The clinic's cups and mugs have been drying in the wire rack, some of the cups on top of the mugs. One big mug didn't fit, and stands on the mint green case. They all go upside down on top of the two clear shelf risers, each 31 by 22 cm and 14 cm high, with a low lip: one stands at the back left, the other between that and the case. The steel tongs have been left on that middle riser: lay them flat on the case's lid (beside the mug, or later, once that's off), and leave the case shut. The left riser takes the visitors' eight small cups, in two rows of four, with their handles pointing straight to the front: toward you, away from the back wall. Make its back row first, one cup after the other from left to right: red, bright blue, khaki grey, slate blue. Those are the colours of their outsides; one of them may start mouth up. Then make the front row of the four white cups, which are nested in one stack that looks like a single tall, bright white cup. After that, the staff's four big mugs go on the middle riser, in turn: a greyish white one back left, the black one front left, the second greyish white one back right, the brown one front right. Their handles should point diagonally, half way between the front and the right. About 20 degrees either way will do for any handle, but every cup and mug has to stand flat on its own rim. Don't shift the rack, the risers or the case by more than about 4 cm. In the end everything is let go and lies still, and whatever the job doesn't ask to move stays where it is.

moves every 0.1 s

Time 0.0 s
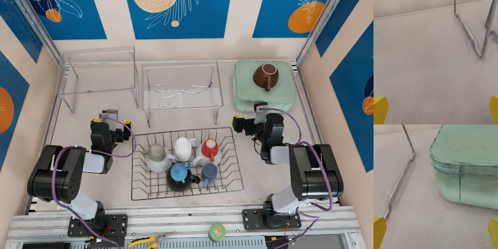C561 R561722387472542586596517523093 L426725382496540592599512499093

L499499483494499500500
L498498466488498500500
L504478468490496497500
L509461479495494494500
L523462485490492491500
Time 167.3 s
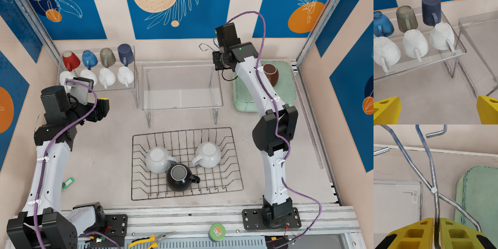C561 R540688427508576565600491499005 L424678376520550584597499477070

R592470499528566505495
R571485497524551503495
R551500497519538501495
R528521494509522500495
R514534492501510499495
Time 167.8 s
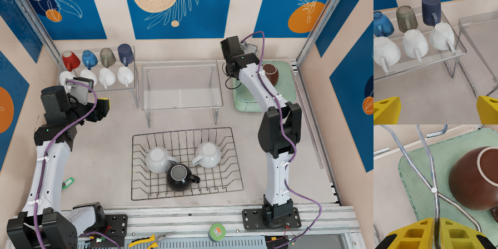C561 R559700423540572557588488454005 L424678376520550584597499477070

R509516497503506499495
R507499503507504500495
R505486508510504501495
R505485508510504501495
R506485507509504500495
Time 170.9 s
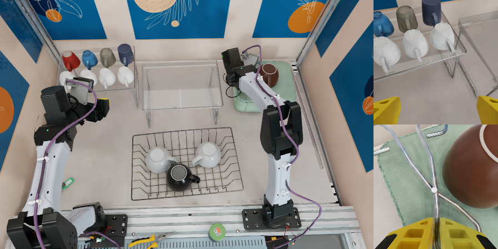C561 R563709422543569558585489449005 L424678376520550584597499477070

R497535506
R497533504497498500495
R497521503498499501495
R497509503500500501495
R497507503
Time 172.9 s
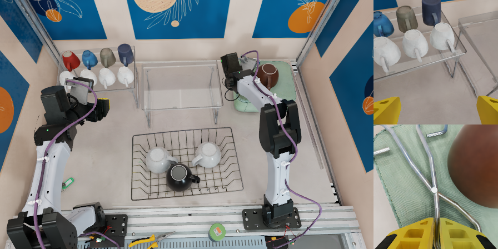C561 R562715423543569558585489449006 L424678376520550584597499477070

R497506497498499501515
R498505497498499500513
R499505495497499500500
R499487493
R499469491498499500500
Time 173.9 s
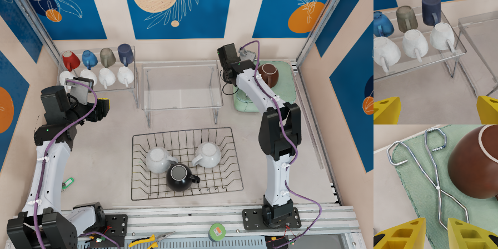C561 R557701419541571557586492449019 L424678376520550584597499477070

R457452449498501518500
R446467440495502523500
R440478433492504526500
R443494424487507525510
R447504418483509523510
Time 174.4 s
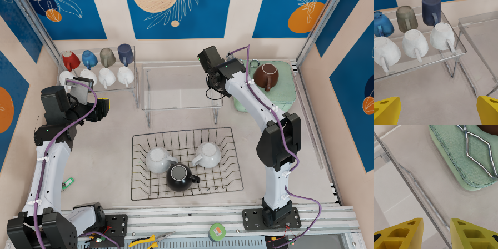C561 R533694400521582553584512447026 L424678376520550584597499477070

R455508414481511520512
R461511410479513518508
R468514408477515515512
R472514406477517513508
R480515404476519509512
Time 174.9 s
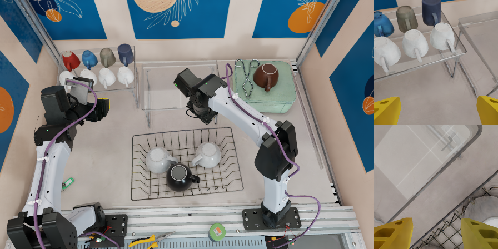C561 R514701372507594533573517434045 L424678376520550584597499477070

R485515403475520506509
R492516406476520502508
R498517409477520499500
R501519431483515499500
R501520453489511500500
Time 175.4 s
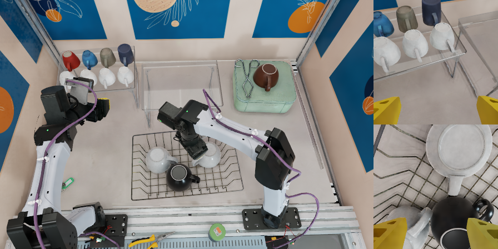C561 R505712344507599509559504419054 L424678376520550584597499477070

R508521476495506498500
R511522491498502498500
R511513494
R510503494
R509496494
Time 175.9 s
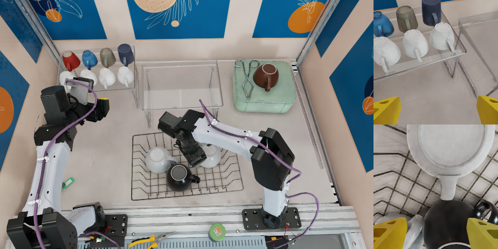C561 R505720342507599508556503417054 L424678376520550584597499477070

R511495492498499497500
R513495491498499496500
R513495491498499496500
R514495492498499496500
R512495492498499496500
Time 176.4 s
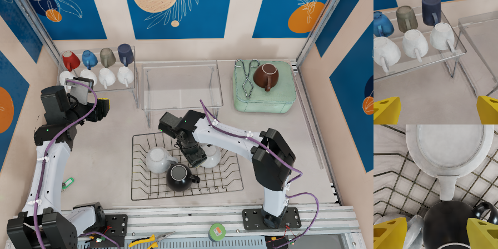C561 R506719341507599508556503417054 L424678376520550584597499477070

R510495494498499497500
R507497496
R504500498
R502501499
hold
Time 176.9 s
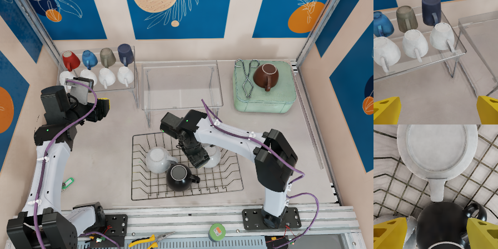C561 R508718340509599507556500417054 L424678376520550584597499477070

hold
hold
hold
R498510504
R498520507501500501500
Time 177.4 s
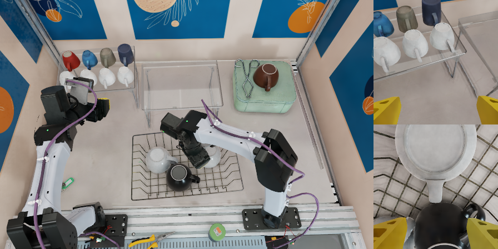C561 R509719339510599506557499418054 L424678376520550584597499477070

R498525507
R496527508502499502500
R494524510502500502500
R493523510502500502500
R494524511502501502500
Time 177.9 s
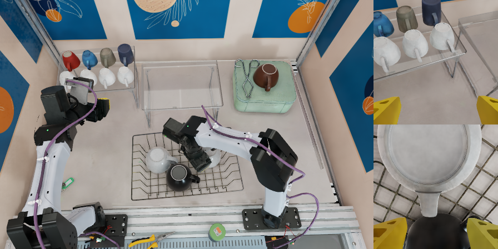C561 R510726339510599506558499419054 L424678376520550584597499477070

R496526510
R496525509
R494524509502501502500
R495522507501501501500
R497521505
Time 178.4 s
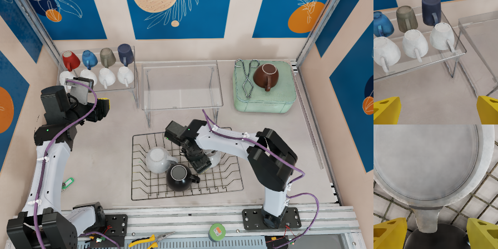C561 R510731339509599507558500419054 L424678376520550584597499477070

R497517505
R497514505
R495512506
R495511506
R495511506
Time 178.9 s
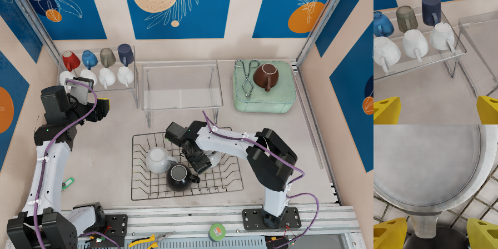C561 R510732339509599507558500419054 L424678376520550584597499477070

R496511506
R497510505
R498506504
R498502503
hold
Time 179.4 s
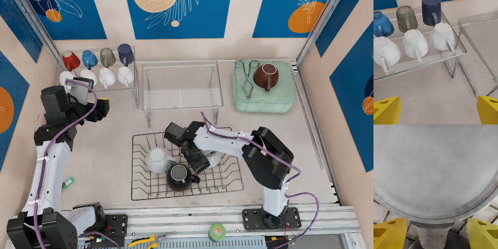C561 R509735340509599507558501418054 L424678376520550584597499477070

hold
hold
hold
hold
R500499501500501500460
R500499500500501500460
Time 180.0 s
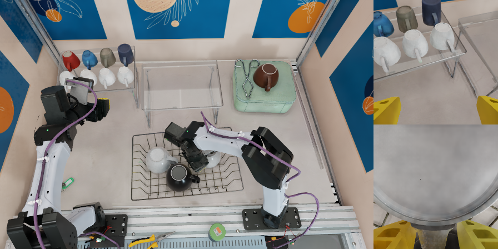C561 R509735341509599507557500418027 L424678376520550584597499477070

R500499500500501500464
R500499500500501500483
R500499500500501500483
R500499500500501500484
R502494500501501499490
R504489501501501498490
R506470499
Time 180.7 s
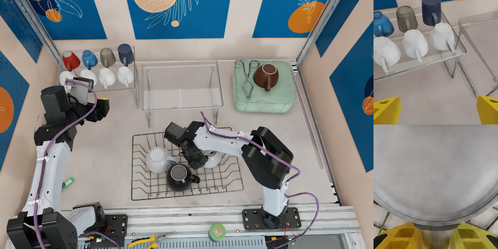C561 R510735340509599506557500418017 L424678376520550584597499477070

R507451498
R509432497502500498490
R512420494502500498490
R515418497503497499490
R517423501503495500490
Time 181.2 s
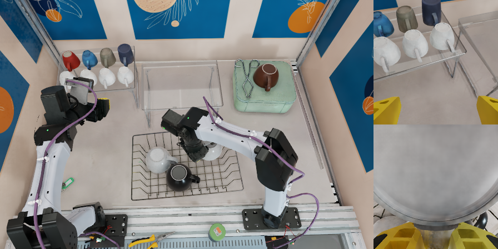C561 R508715342509599507557501418017 L424678376520550584597499477070

R531444507502487500490
R543462512501479500490
R559474521503471501490
R565481527505466503490
R571490526507463503490
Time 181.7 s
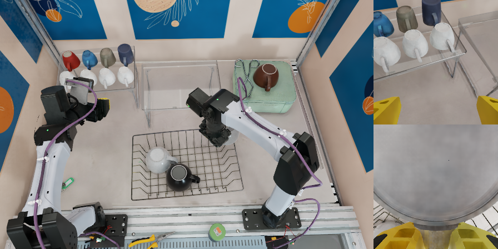C561 R528705351507599509571501429017 L424678376520550584597499477070

R569496527509461504490
R567506521511460503490
R564512518513460502490
R560521514515462500490
R556525513517465499490
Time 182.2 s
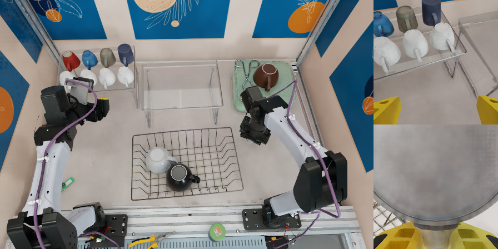C561 R562714354505599511589500455017 L424678376520550584597499477070

R540530514517474500490
R526531516516481501490
R506531517513487502490
R495530517511491503490
R491523517509494504490
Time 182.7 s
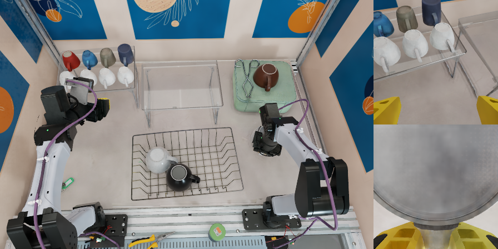C561 R573731350506599512594499467017 L424678376520550584597499477070

R492520515508495504490
R494512506504496503490
R496506497501497502490
R496501498501497502490
R496500499502497502490
R496500500502497502490
R496500501502497502490
R496500501502497502490
R496500501502497502490
R496500501502497502490
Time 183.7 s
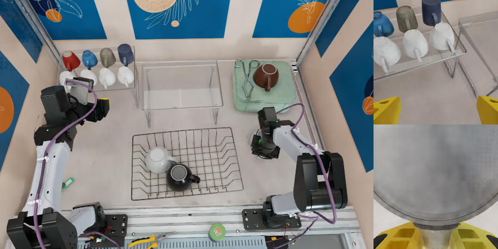C561 R573736350505599510595498468017 L424678376520550584597499477070

R496500500502498502490
R497500499
R497500500
R498499500
hold
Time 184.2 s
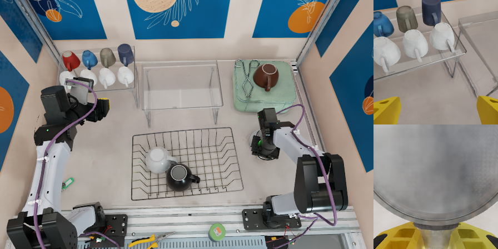C561 R573736349504599512595499470017 L424678376520550584597499477070

hold
hold
hold
hold
R500499501500500500540
R500499501500500500540
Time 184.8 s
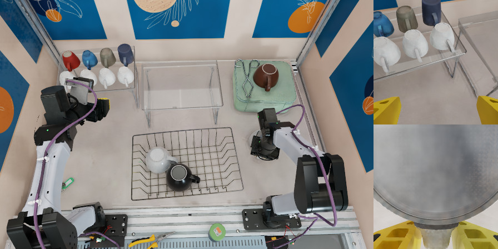C561 R573736349504599512595500470025 L424678376520550584597499477070

R500499501500500500530
hold
R500499502
R500499502
R502494513514501495500
R505490524527502489500
R506486527539504486500
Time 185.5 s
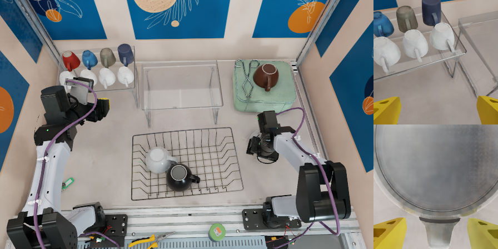C561 R572735350506597524596501472055 L424678376520550584597499477070

R507483529546506484500
R508485523545508486500
R508486519543509489500
R508496509530507492500
R507504499518505494500
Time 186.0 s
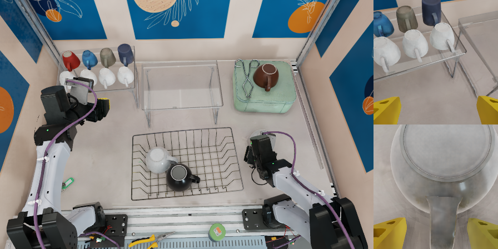C561 R572737350516578560596500473055 L424678376520550584597499477070

R507501501511505496500
R506496505509505497500
R505492509509505498500
R504492509508505499500
R504494507506504499500
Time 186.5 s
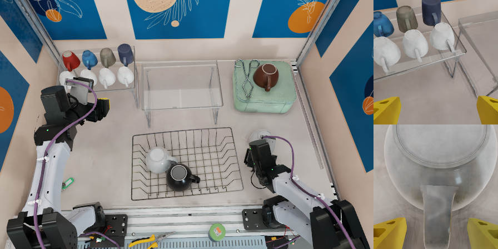C561 R573738350518575563596500473055 L424678376520550584597499477070

R504494506506504499500
R504496505505504499500
R503497503503503499500
R502498502
hold
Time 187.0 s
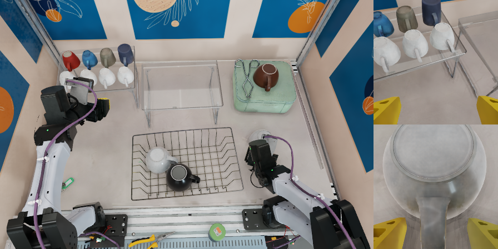C561 R574736351522572566595500469055 L424678376520550584597499477070

hold
hold
hold
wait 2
R499501499499499500460
R499501500499499500460
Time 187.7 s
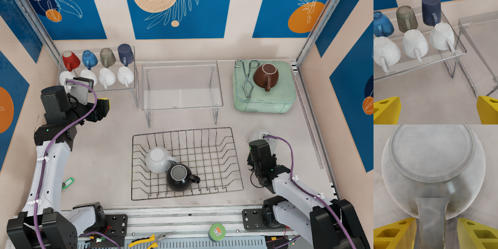C561 R574736351522572566595500469027 L424678376520550584597499477070

R499500500499499500463
R499500499499499500483
R499500499499499500484
R499500499499499500484
R499500499499499500484
R499495503501500500490
R499489506503500500490
R499479506503500500490
R499469507504500500490
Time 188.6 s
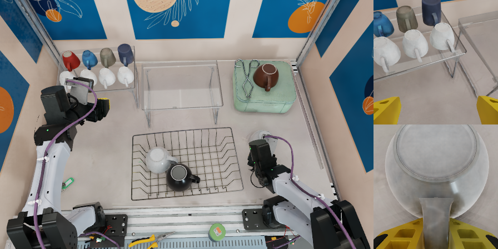C561 R574736350522573565595499469016 L424678376520550584597499477070

R499460508505501500490
R498452511507501501490
R497451515510501502490
R498454517512502502490
R500468514510502501490
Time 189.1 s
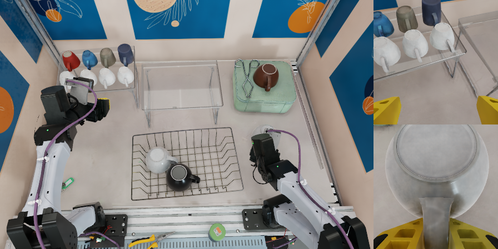C561 R574725351521572567595500469016 L424678376520550584597499477070

R501479511508502501490
R501481511508502501490
R500480512509502501490
R500479513509502501490
R500479513509502501490
R500479513509502501490
R500479513509502502490
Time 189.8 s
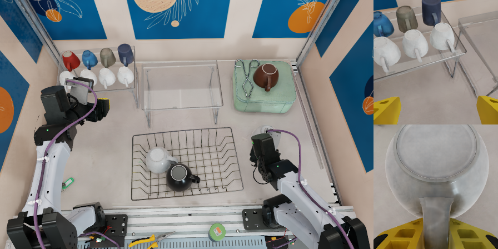C561 R574725351522572566595499469016 L424678376520550584597499477070

R499479513509502502490
R500481512509502501490
R488476517504494501490
R476471521498486500490
R462460531494479499490
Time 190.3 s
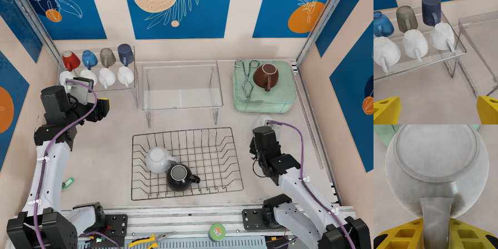C561 R572717356520567571595503470016 L424678376520550584597499477070

R452459535490474499490
R445463536489471499490
R443466536488471499490
R439470535489470499490
R436471535489469499490
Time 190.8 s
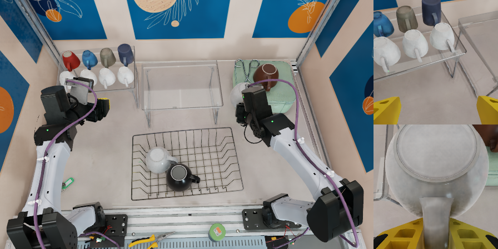C561 R553693376501569573600502497016 L424678376520550584597499477070

R432476533490467500490
R430479533490466500490
R425485531491465500490
R421490529491463500490
R417498525491461500490
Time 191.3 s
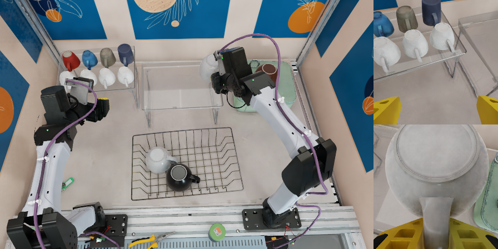C561 R525676398476570567594501534016 L424678376520550584597499477070

R414505521492460500490
R413514516493459500490
R412521512494459501490
R425529511496465500490
R438534512498472500490
